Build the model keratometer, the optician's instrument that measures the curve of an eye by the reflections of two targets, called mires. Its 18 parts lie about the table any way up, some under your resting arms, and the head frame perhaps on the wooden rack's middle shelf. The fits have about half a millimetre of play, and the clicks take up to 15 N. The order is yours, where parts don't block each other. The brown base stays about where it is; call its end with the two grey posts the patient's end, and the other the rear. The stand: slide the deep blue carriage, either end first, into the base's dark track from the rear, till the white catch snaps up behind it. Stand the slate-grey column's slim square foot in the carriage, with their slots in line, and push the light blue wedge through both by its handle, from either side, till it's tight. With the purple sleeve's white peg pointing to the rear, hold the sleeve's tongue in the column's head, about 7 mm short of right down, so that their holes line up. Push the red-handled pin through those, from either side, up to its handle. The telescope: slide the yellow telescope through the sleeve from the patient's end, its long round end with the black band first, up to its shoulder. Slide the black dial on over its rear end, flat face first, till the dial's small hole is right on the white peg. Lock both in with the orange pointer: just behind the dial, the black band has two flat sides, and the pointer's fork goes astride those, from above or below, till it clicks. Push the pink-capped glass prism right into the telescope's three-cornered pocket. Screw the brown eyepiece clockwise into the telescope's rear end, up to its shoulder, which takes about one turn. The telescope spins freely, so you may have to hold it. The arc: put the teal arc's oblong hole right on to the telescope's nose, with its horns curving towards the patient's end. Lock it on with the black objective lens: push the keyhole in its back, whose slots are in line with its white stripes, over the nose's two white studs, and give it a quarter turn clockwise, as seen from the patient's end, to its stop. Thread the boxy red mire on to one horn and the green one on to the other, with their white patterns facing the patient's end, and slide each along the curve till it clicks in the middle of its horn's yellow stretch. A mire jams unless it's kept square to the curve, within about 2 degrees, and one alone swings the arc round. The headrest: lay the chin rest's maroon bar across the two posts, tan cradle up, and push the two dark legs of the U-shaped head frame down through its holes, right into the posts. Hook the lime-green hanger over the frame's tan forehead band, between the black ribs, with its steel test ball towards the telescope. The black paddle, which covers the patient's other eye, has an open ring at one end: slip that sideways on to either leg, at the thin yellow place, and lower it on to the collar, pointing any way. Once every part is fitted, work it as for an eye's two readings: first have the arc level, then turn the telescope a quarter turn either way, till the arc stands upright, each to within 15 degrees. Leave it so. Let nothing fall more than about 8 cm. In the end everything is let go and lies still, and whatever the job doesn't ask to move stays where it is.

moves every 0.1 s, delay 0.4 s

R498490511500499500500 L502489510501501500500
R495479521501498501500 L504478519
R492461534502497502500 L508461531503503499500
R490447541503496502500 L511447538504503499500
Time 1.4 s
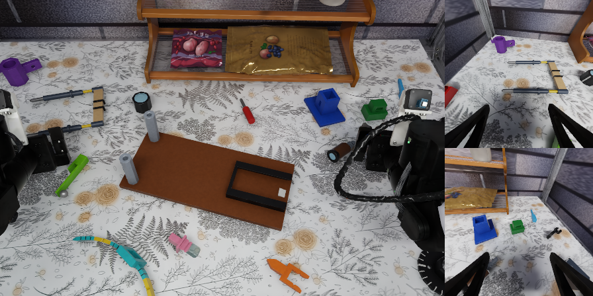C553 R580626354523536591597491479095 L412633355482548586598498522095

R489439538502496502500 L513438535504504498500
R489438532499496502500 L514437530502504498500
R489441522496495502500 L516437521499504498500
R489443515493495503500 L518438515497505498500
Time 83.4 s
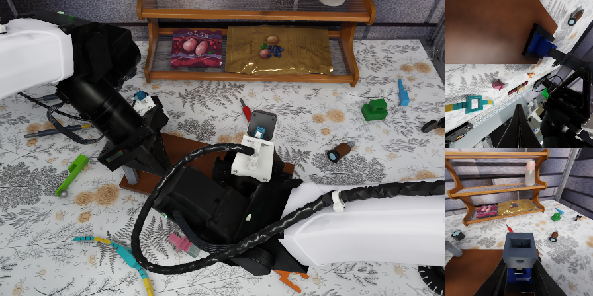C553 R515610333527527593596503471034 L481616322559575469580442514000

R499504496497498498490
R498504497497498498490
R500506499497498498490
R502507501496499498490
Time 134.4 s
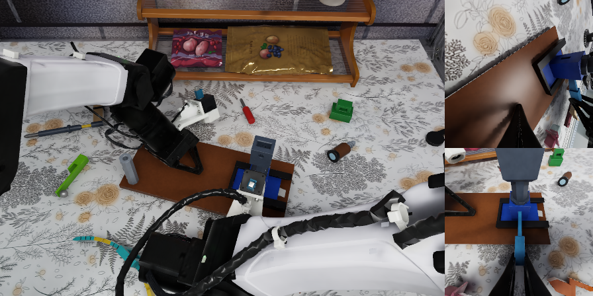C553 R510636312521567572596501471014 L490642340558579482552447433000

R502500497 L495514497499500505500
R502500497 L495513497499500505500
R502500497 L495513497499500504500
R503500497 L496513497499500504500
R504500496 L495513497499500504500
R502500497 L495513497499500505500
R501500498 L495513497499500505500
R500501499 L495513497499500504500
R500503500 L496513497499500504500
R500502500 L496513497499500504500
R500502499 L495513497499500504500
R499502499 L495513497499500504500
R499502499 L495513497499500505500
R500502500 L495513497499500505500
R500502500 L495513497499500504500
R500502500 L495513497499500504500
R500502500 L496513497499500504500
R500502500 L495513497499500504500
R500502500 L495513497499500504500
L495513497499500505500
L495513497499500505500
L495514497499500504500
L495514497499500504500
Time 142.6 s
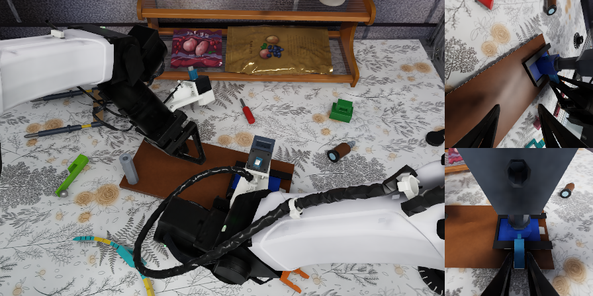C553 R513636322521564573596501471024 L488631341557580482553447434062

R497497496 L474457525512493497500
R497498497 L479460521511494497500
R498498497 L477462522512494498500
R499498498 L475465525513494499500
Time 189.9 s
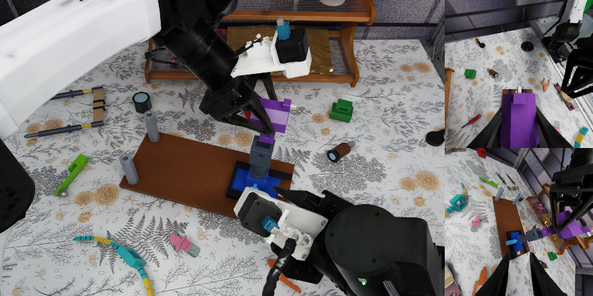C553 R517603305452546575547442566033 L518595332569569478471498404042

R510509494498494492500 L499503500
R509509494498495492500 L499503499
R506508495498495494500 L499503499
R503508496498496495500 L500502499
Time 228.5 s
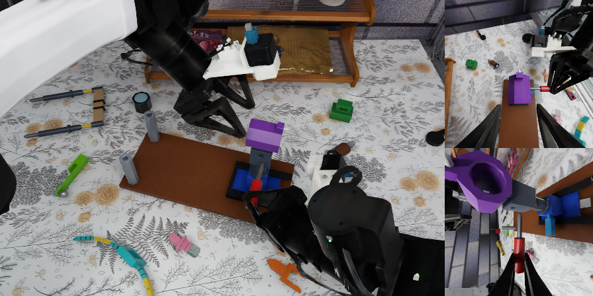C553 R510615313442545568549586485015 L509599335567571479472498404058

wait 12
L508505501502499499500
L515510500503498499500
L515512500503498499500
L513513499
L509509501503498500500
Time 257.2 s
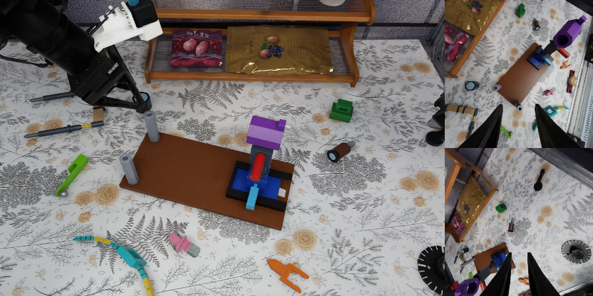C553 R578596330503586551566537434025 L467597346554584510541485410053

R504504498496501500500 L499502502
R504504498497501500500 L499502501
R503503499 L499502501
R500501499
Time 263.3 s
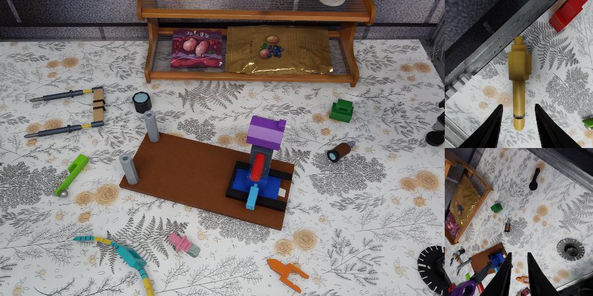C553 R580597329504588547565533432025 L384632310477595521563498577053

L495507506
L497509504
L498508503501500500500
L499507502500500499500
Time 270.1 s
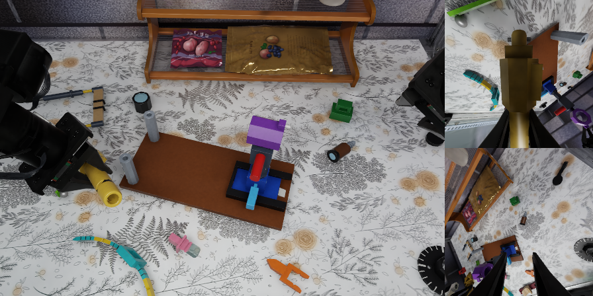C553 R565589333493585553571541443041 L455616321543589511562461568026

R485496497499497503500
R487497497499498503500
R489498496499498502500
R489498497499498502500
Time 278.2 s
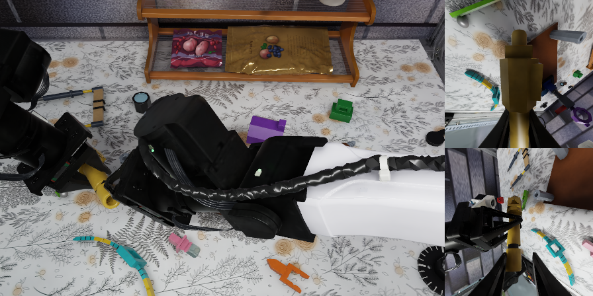C553 R465605311427561531562578495041 L455615320542590512563461567026

R489499504 L502498501
R488500504500499501500 L502499501
R490498503
R492497502
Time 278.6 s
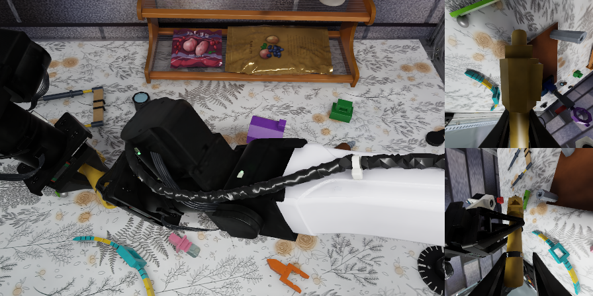C553 R462607311427561531563578496041 L455615320542590512563461567026

R495495501
R495495501
R495495501
R495495501
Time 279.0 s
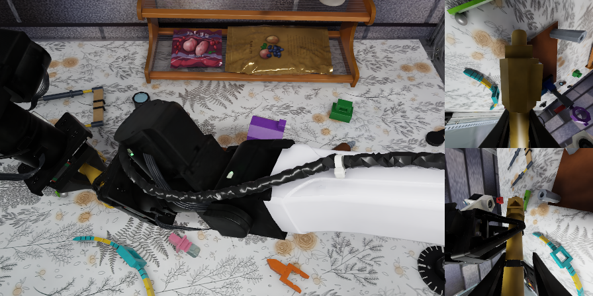C553 R460608312427561531563578496041 L455615320543589512563461568026

R496495500
R497495500500500501460
R498497499500500501460
R500500499500500500476
R500500499500500500476
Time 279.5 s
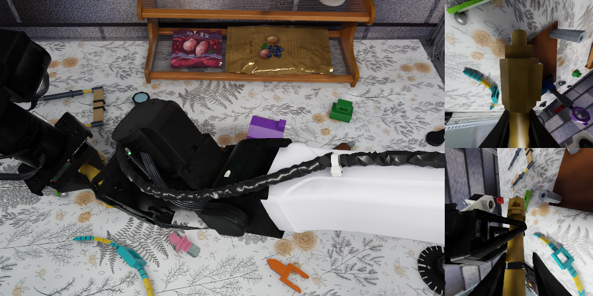C553 R459608313427560532562578496041 L455615320544589512562461568026

R500500499500500500476
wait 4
L499499501500500500514
L499499501500500500512
L499499501500500500511
R499498501 L499501499
R499497502 L499501498
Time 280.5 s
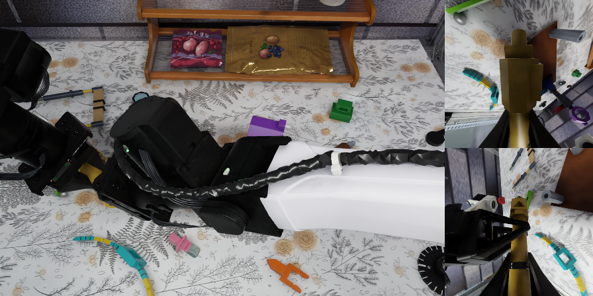C553 R459607313426560532562578496026 L455615320544589512562461567026

R499497502 L499501498
R499497502 L499501498
R499497502 L500501498
R499497502 L497495497
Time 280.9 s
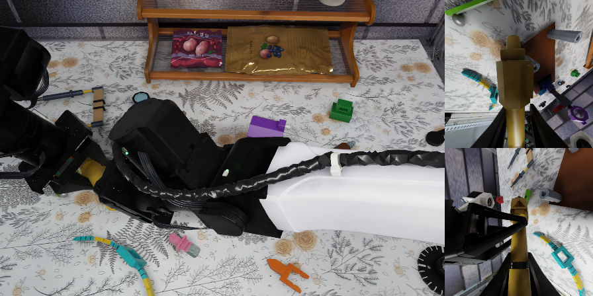C553 R459608312427561531563577496026 L456614321544589513562460567036

R499497502 L493488496
R499497502 L490479496
L487473495
L485469492
R501502498 L485468490
R513498507505496497490 L489479487
R524494516510493496490 L494489486497502500500
R525492516511492496490 L498497487497502500500
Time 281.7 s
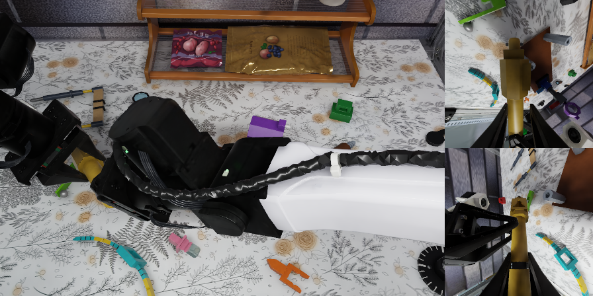C553 R458607313426559532562579497026 L452608322543589514562459567037

R530481520515492497490 L499498490
R530473518518489498490 L499498494
R527474514518489498490 L500497495
R531475516519489497490 L500497496
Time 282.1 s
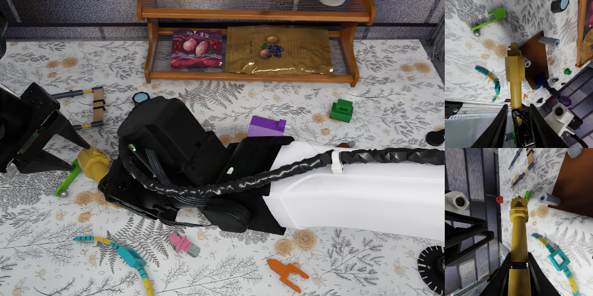C553 R462609315427561531564576501026 L449602321543589514562459567037

R534477515520488496490 L500498497
R530480510518489497490
R533476505519487498490
R534474498521484498490
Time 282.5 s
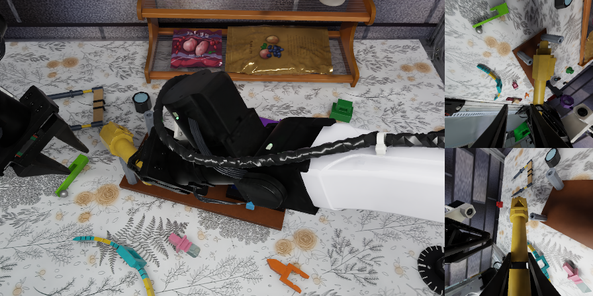C553 R470606321427559534566574513026 L449602320543589512563460567037

R526477496517486499490
R518481481513484501490
R510489465508481502490
R509495456505480502490
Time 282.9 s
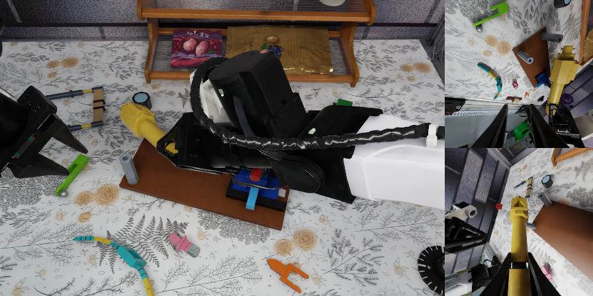C553 R482602327426556538567567532026 L449601319544589512563460567037

R510500455507478501490
R511503456509477500490
R508504466508481499490
R511506471511481498490 L503501499502506500516
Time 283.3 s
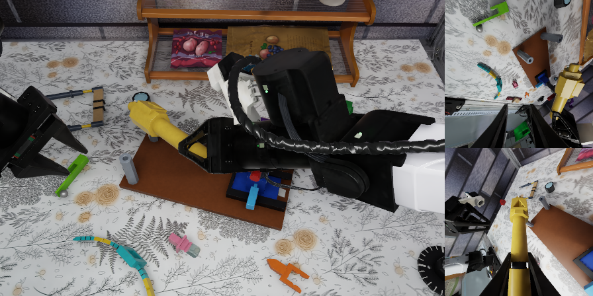C553 R489599322422552534562563547026 L449601319544589512563460567037

R515507475515480498490 L506501499504513499516
R521510476518478497490 L509501498506520499509
R523509479520478498490 L510501497506524499500
R515503486516483499490 L508502498504519499500
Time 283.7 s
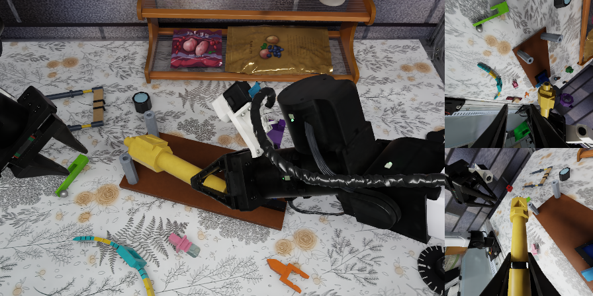C553 R493602312418552522554559560026 L449601319544589512563460566040

R513503485515484500490 L509501498504519499500
R512503486514485500490 L509500498505518499500
R514504486514486500490 L510499498505518499500
R510501489511489501490 L508500499503514499500
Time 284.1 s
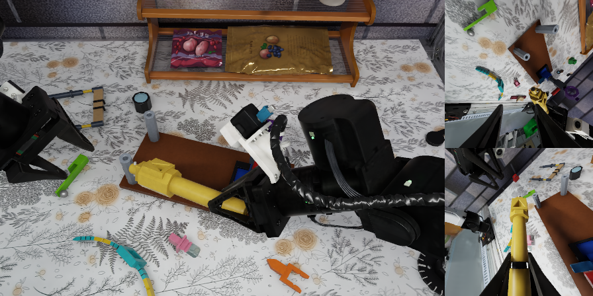C553 R498607307417553516545549575026 L450601319546588511571456556052

R507499489509489501490 L507500499502512499500
R506499490508490501490 L506500499502511499500
R507499490508491501490 L507500499502511499500
R508500489507491501490 L507500499502511499500
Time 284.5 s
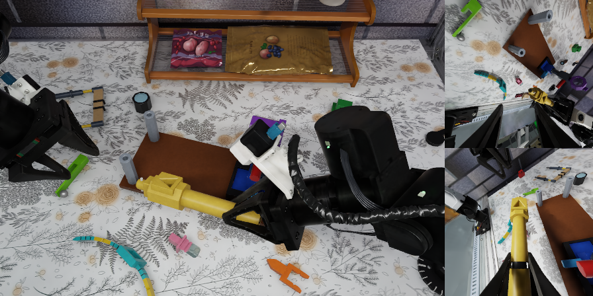C553 R503610304416552514536536586026 L452601318548587507579453540052

R508500489507491502490 L507500499502511499500
R508500489506491502490 L507500499502510499500
R505499490504493501490 L506500499501508499500
R502497491502494502490 L505500500500506499500
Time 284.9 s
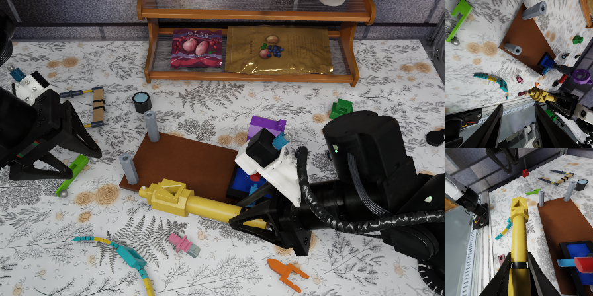C553 R505611303415552513531528591026 L453601318549587505582452531052

R500496492500495502490 L504500501500504499500
R500496492499496502490 L504500501
R501496493499497502490 L504500500
R501497493499497501490 L503500500
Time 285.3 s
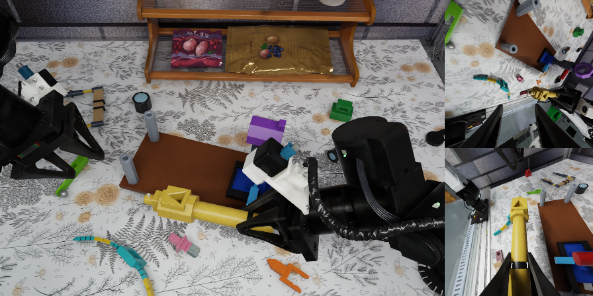C553 R507612302415551512527522594026 L454601317550587504584451523052

R501497494499497501490 L502500500
R501499495
R501500497
hold
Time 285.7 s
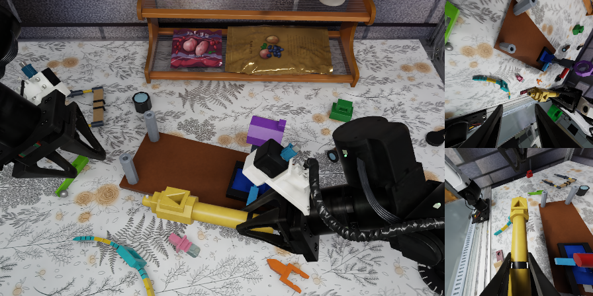C553 R507612302415551511525521594026 L454601317550586503584450521052

hold
hold
L503500499502507499500
L505499498505515498500
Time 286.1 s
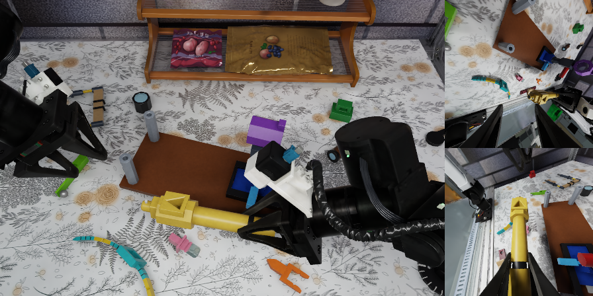C553 R507611300414550509522522595026 L455601317551586502584450521052

L508498497507521497500
L508498496509524497500
L509498495510525496500
L508498495510526495500
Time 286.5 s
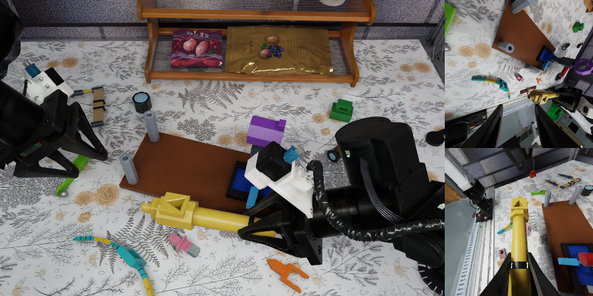C553 R507611300414550508522523595026 L455601317551586501584449518052

L508498495511526495500
L509497495511526494500
L509497494511526494500
L509496495511526493500
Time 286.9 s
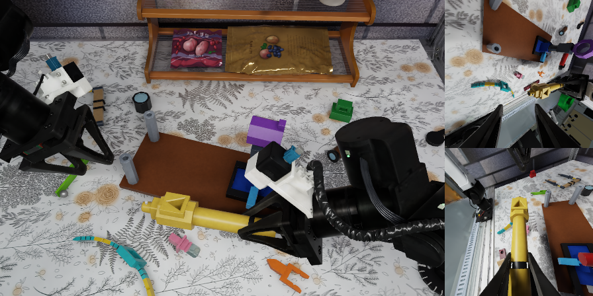C553 R507611300414550508522523595026 L458601317553584496584446494052

L509497495511526493500
L509497494511525492500
L509497494511525492500
L509496494511525492500
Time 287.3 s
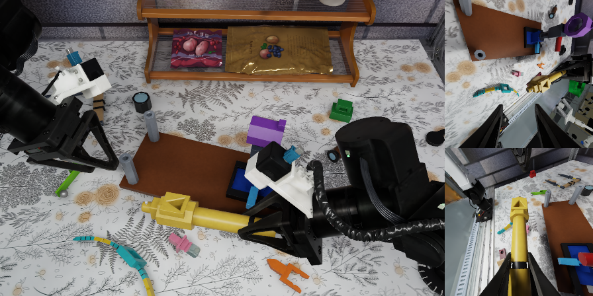C553 R507611300414550508522523595026 L460600316556583492578445471052

L510496494512525491500
L510496494512525490500
L510496493512524490500
L510496494511524490500
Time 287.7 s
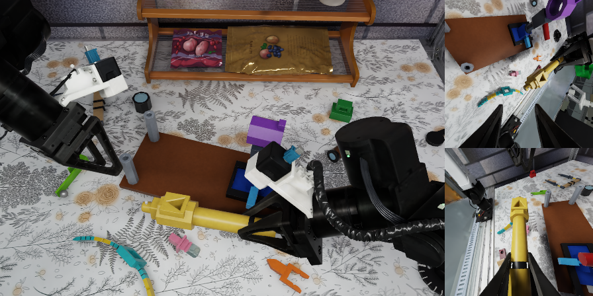C553 R507611300414550508522523595026 L462600315558580487565445448052

L511497494512524489500
L511497494512524489500
L511497493512523488500
L512497493512523488500
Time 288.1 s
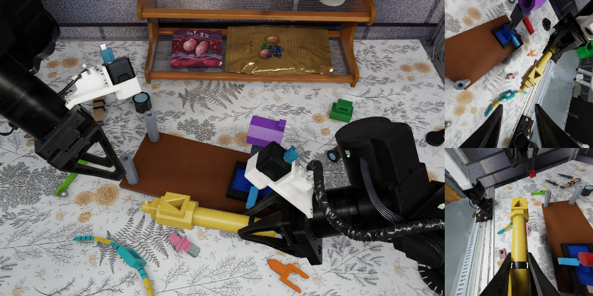C553 R507611300414550508522523595026 L465599314560578481543449426052

L512498493512523488500
L513498493512523487500
L515501492512522487500
L517502492512522487500
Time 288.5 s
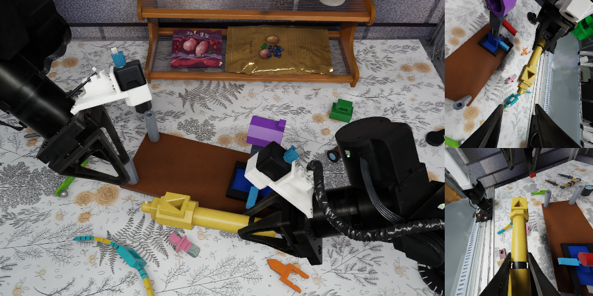C553 R507611300414550508522523595026 L468598313562575476519456412052

L518506491509516489500
L516509493505510492500
L512511494502505494500
L510510495501503496500
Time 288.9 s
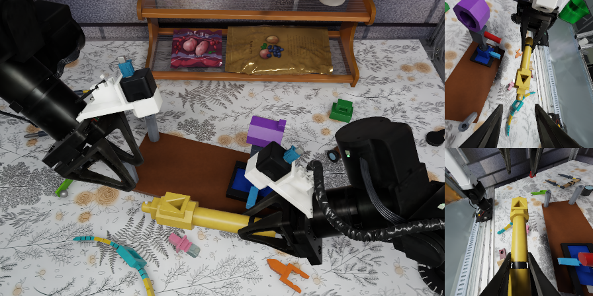C553 R507611300414550508522523595026 L472599311564571471494467406052

L508509496500502497500
L508508495500501497500
L508509495499500497500
L507509494
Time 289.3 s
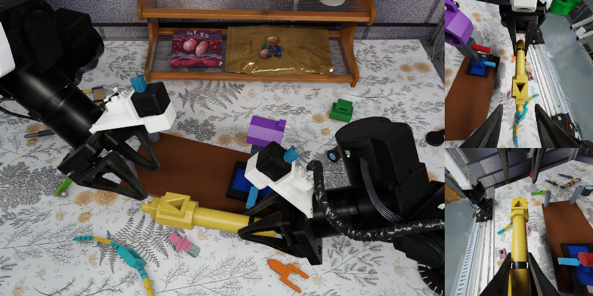C553 R507611300414550508522523595026 L476601310565569468481474405052

L505505496
L503502496
L502501497
L501501496
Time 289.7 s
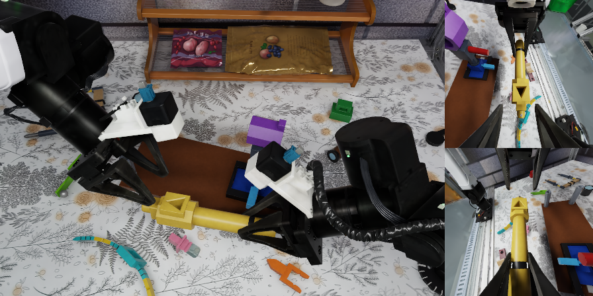C553 R507611300414550508522523595026 L479603309565569468478476405052

L501501495
L500501495
L500500495
L500498497
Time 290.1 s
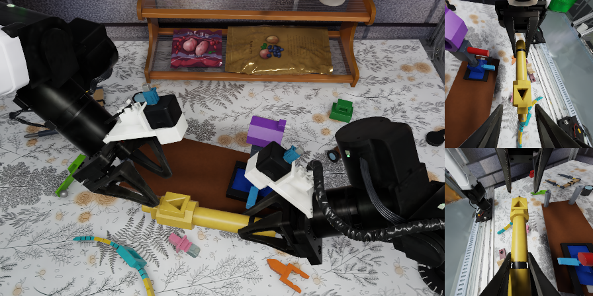C553 R507611300414550508522522595026 L480604309565569468478477405052

L500497499
L500498500
hold
hold
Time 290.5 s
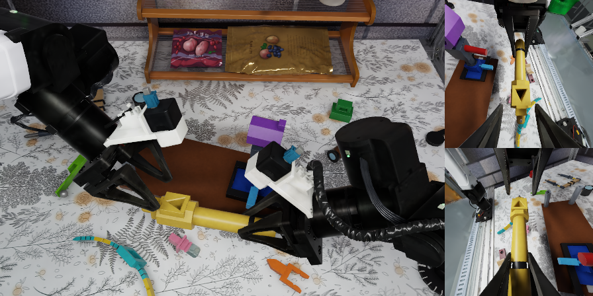C553 R507611300414550508522522595026 L480605308566568467479475406052

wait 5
L506507501503500499500
L513513501505499497500
L516517497505499497500
L516515497504499497500
L512509501504498498500
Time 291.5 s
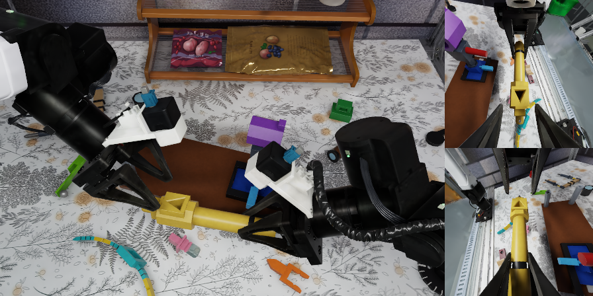C553 R507611300414550508522522595026 L480604308566567467479475405052

L511507503503498498500
L510506502503499499500
L509506500
L508505500
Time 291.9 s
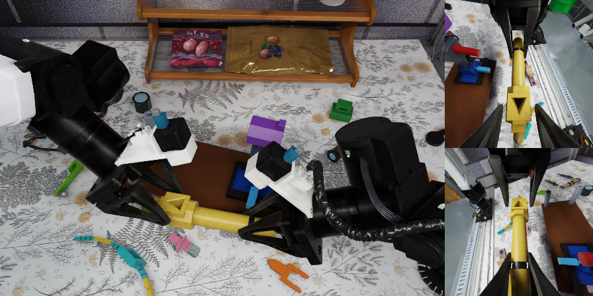C553 R507611300414550508522522595026 L483610305567567469478478405052

L506505499
L506505498501500500500
L505506497
L504504499
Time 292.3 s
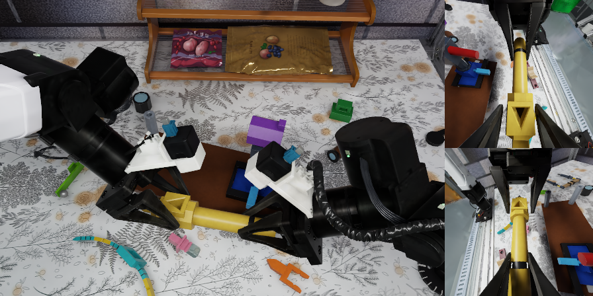C553 R507611300414550508522522595026 L486612305568567470479479405052

L503503500
L502501502
L502500502
hold
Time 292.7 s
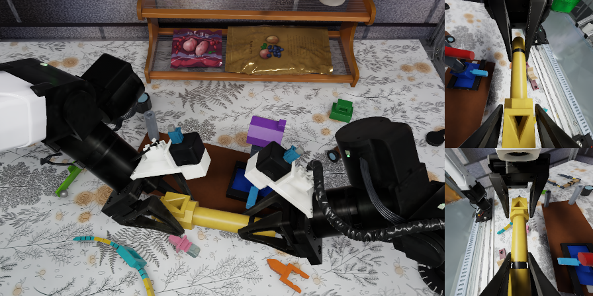C553 R507611300414550508522522595026 L487613303568567470478479405052

hold
hold
L500500501501501501460
L500500501501501501460
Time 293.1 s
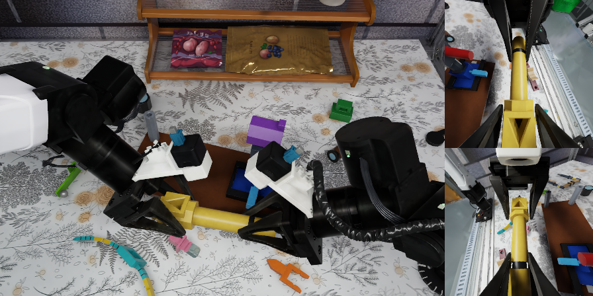C553 R507611300414550509522522595026 L488614303568567470479479405052

L499500501501500501464
L499500501501500501463
L499500501501500501463
hold
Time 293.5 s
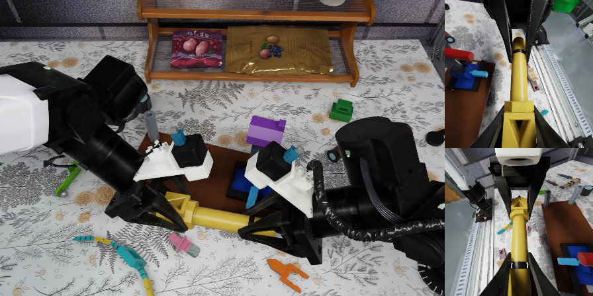C553 R507611300414550509522522595026 L488614303568567470478479405037

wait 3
R500500500500500500514
R500500500500500500512
R500500500500500500511
R501504499 L501497500
R502507497497500498500 L503496499
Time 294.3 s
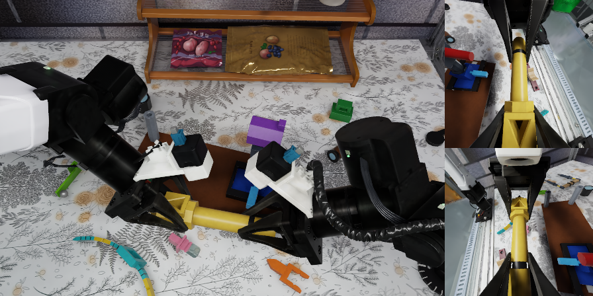C553 R507611300414550509522522595026 L488614303568567470479479405038

R502508497497500498500 L503496499499501497490
R502507497497500498500 L503496499499501497490
R502507497497500498500 L503496499
R508504497497500498500 L503496499
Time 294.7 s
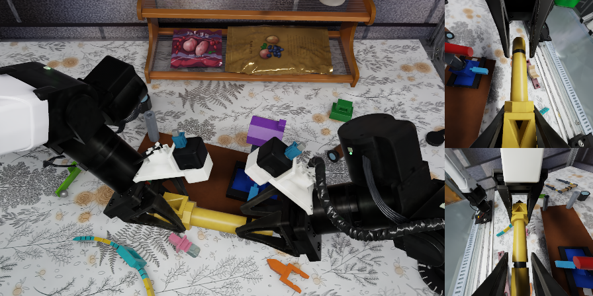C553 R507609301413548510522520595036 L487615304566569471479480404038

R514500496498500498500 L503497499
R521493495 L502498499
R525486493 L501499500
R525484489495498500500 L501500500
R524485486490498500500
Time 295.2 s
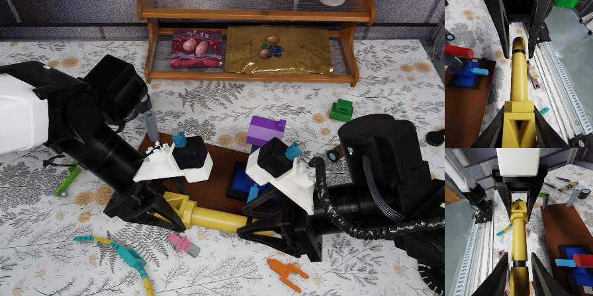C553 R508610301414549510523522595036 L487615304566569471479480404038

R518488482482498500464
R514489480477499500464
R510486481473500500485 L496493512503500501490
R509485484471502500500 L493484523507501500490
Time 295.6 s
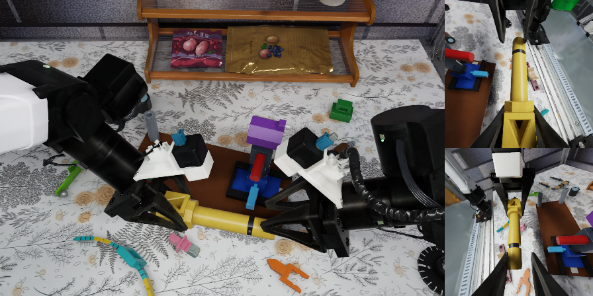C553 R515607301414549512526522594037 L488614303568568470478480405038

R508484488472503500500 L489477531511502501490
R507485489473504500500 L483477533512502502490
R505486490475504501500 L481482527510503504490
R504485492476505500500 L477486526510503505490
